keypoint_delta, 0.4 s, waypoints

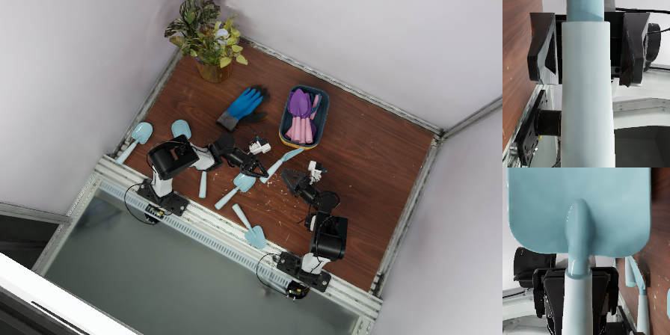R 128 1338 285, -76 2 66, 0 100 -3, 51. L 52 1334 280, 83 2 -56, 3 -100 1, 24. Camera 1482, 0 97 23, 100 0 0

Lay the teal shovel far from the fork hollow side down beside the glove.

R503477474466537469501542477 L445452472504580509487562524
